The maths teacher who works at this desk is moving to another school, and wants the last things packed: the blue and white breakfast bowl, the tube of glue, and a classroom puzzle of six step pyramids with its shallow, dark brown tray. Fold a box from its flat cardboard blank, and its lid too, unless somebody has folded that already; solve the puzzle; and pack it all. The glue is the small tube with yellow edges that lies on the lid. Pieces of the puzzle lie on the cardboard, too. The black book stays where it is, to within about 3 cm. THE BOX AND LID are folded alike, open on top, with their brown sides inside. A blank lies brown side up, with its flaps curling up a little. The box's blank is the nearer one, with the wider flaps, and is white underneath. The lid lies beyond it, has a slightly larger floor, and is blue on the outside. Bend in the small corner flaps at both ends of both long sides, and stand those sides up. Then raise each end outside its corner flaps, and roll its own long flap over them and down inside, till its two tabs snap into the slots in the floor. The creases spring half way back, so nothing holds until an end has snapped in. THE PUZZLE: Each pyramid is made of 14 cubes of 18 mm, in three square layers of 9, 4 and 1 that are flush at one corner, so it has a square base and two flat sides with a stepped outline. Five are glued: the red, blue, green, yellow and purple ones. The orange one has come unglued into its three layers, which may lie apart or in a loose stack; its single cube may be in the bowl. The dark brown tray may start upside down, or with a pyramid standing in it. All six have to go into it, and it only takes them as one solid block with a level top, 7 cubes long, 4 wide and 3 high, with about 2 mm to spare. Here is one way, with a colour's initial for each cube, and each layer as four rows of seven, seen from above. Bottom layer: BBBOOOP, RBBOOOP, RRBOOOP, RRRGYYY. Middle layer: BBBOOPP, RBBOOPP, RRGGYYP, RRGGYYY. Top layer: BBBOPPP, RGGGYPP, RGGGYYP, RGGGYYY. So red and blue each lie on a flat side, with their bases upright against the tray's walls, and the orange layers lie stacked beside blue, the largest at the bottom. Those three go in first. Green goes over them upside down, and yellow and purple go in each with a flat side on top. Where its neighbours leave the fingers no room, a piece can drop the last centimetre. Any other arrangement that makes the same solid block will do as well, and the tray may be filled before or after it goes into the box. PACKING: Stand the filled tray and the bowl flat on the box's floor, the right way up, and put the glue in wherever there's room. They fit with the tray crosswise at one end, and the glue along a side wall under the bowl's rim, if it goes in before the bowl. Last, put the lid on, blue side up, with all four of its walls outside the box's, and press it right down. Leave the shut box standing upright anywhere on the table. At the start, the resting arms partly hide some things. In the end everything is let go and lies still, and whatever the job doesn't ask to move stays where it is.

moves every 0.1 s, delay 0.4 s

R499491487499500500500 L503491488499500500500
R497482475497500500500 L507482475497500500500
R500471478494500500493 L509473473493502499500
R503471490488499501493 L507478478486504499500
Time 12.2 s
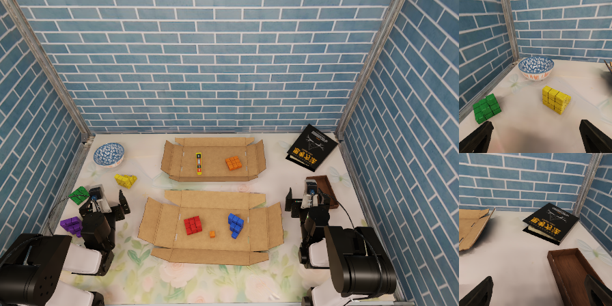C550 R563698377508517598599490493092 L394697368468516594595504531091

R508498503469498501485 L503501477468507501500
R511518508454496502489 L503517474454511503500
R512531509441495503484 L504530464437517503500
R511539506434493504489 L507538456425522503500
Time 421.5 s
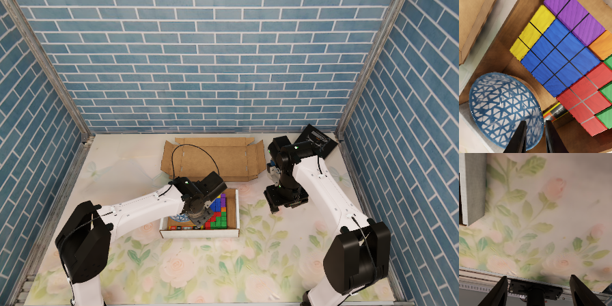C550 R535684351500600499596500530059 L471703357492593537570531436021

R465523511499515499494 L423489484480521500513
R481538505497511498500 L428485486482524498509
R495533501497508498500 L431485488482526497512
R496521503499505499500 L433485488481527497508
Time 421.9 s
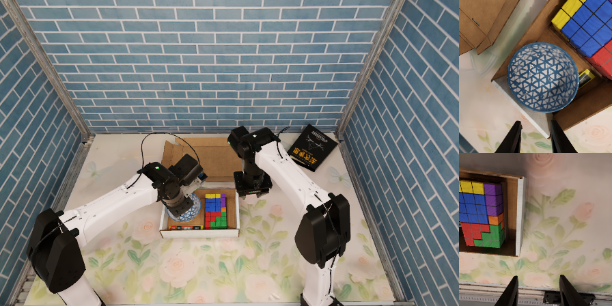C550 R510684361499600501599500512036 L449692357492596528567526430035

R495509505501503500500 L434484489481527496512
R497505503 L434485488481527496509
R498505501 L460495486483522496505
R498505501 L487501484487518495500
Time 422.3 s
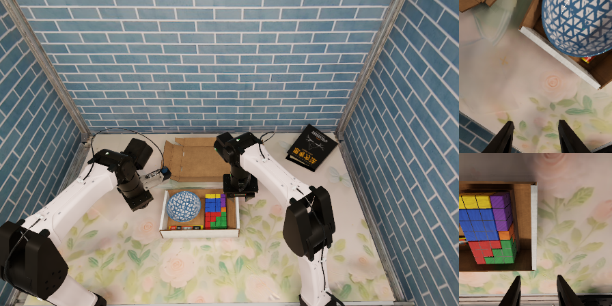C550 R506693361502600497600498504036 L421687357494599515557516419051

R500501502 L508505484491513494500
R502497504501500500500 L511505487493508495500
R502497504 L510505489494505495500
R501497503 L510505489494504495500
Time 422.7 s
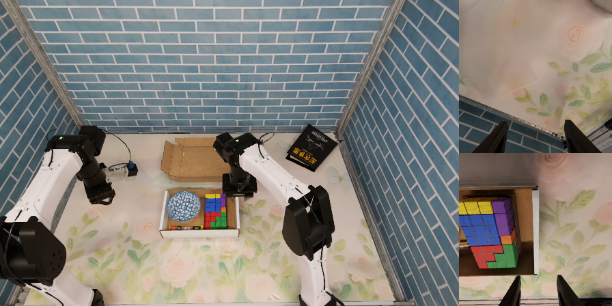C550 R506693362501600499600499503036 L401683357494600505544507410059

R500497502 L510505490495503495500
R500497502 L510505490495502495500
R500498502 L510505490495502495500
R500498502 L509503491495502495500
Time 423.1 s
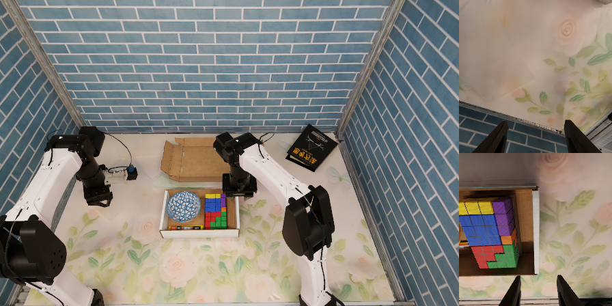C550 R506692362501600499600499503036 L402683357494600504539506408059

R500498501 L509503491496502495500
L509503491496502495500
L509503491495502495500
L509503492496501495500
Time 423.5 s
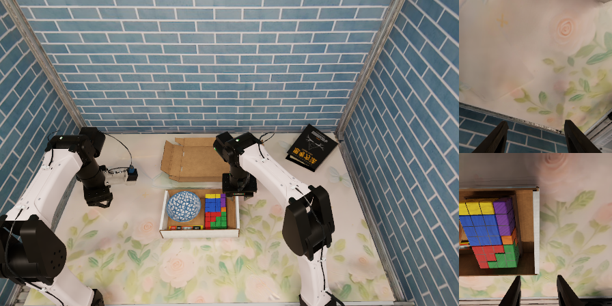C550 R506692362501600499600499503036 L402684356494600503538505408059

L509502492496501495500
L509502492496501495500
L509502492496501495500
L509502492496501495500
L509502492496501495500
L508502492496501496500
L507502493496501497500
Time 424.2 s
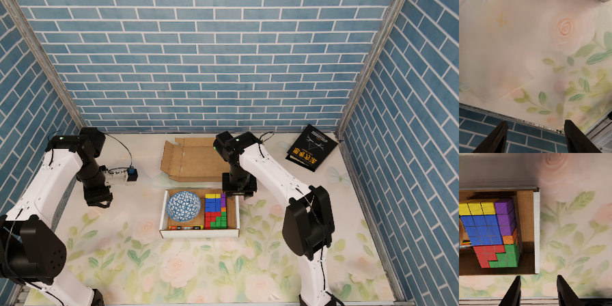C550 R506692362500600499600500503036 L402684356494600503538505408059

L504502495497501498500
L502502497
L502502498
L501502498
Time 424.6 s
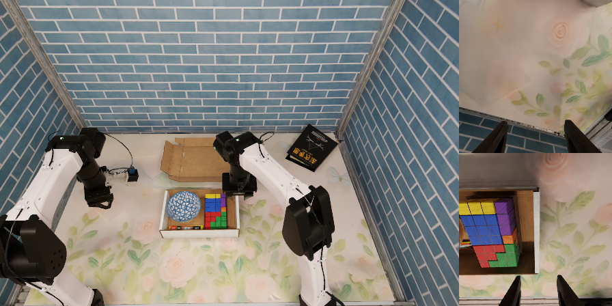C550 R506692362500600499600500503036 L404684355498600501538502407059

L501502498
L501502498
L501502498
L501502498
R499516498 L501502498
R497532496501500501500 L501502499
R498543494 L500502499
R497539497503501502500
R493528504506501504500
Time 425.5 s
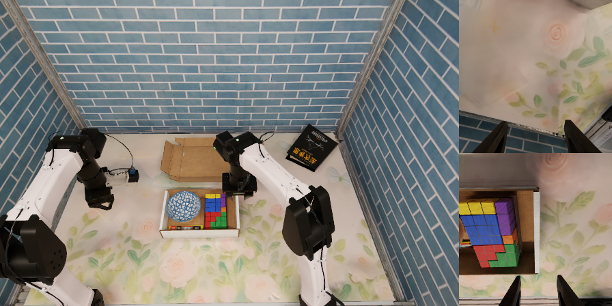C550 R506692362500600499600500504036 L404684354499600500537501407059

R492524505507501504500
R493522504505501503500
R494523502504501502500
R495515503503501502500
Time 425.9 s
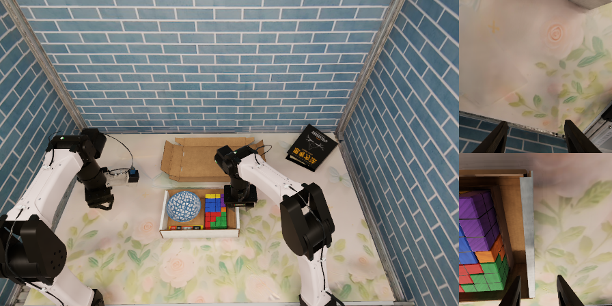C550 R508708359504600495600497504036 L404684354499600500537500407059

R496510501
R498503501
R500499501501502501500
hold
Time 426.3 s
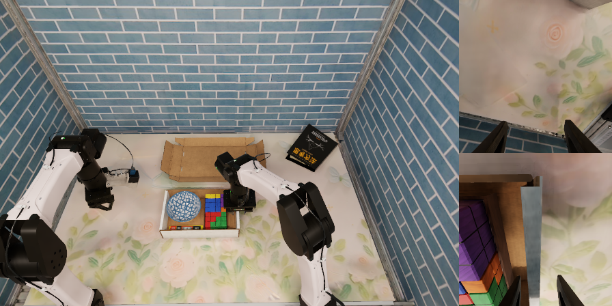C550 R507714360502600498600498504036 L404685354499600499537500407059

hold
hold
hold
R497495501
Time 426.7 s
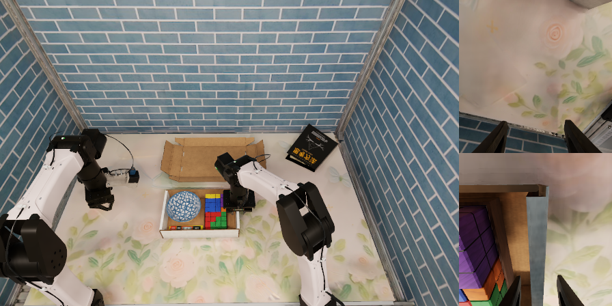C550 R506714361501600499600499504036 L404685354499600499537500407059

R495492502
R495492502
R496493501
R500498499
R502499498
R502499499
R501499499
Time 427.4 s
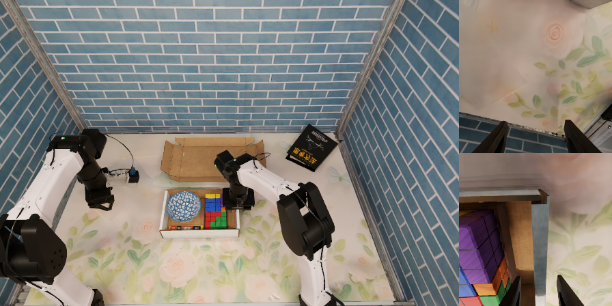C550 R505712362500600501600500502036 L404685354499600499537500407059

hold
hold
hold
hold
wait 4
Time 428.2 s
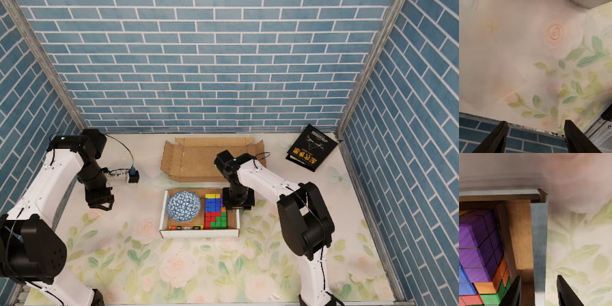C550 R506712361500600500600500502036 L404685354499600499537500407059

hold
hold
hold
R500501500500500500491
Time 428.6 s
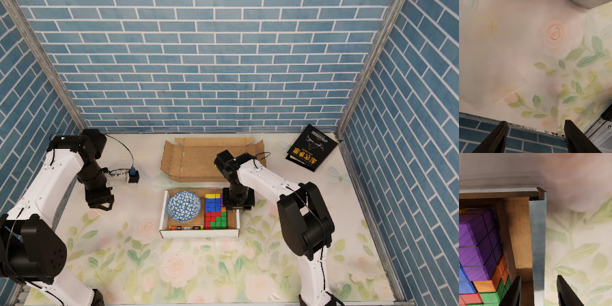C550 R506712361500600499600500502036 L404685354499600499537500407059

R500501500500500500491
R500500500500500500482
R500501500500500500482
R500500500500500500485
R500501500500500500490
R500501500500500500492
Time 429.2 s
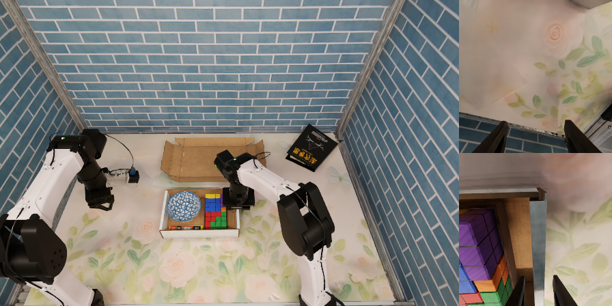C550 R506712361500600500600500502021 L404685354499600499537500407059

R500501500500501500495
R500501500500501500495
hold
hold
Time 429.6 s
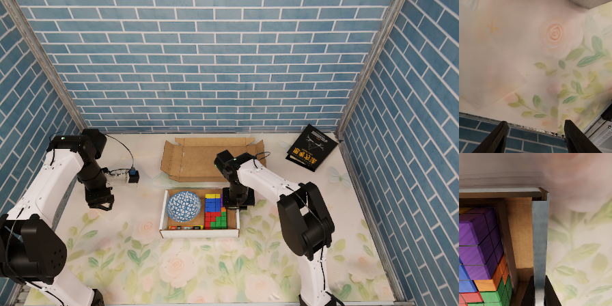C550 R506712361500600499600500503008 L404685354499600499537500407059

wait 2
R515501498
R530501497501501501492
R541501494
R550501492
R550501492501499498492
R546500491
R546500491500498499493
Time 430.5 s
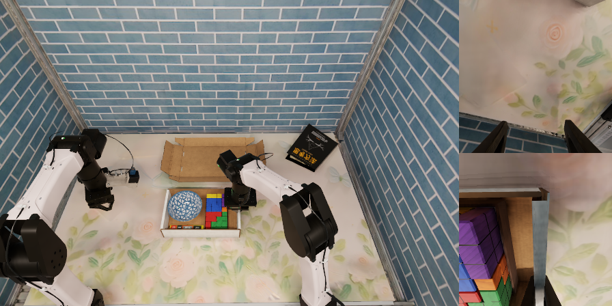C550 R510712361498600500600502500008 L404685354499600499537500407059

R546500491
R546500491
R545499489501497499493
R544499489501497499492
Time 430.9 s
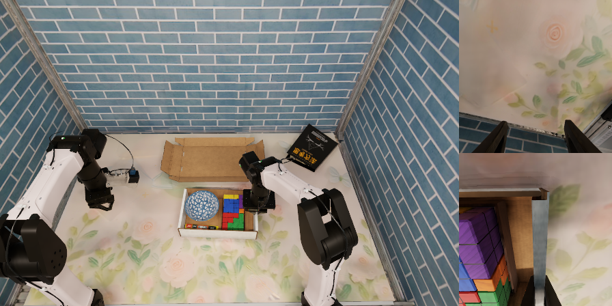C550 R525712359499600500600501497008 L404685354499600499537500407059

R543499489501497499493
R542499488500498499492
R542499487500500500493
R542499485500502500493
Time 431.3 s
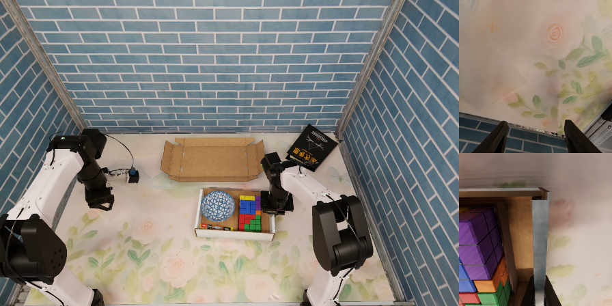C550 R539712358499600500600501495008 L404685354499600499537500407059

R541499483501503500492
R540498481501505499492
R538498480501506499493
R537498479500509499493
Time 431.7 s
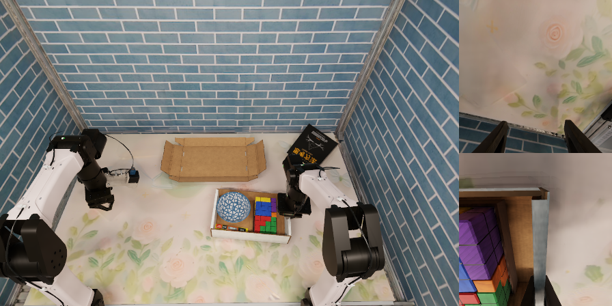C550 R551712356499600500600501491008 L404685354499600499537500407059

R537498478500511500492
R537498477501512500492
R537499476501513500493
R537498475501515499492
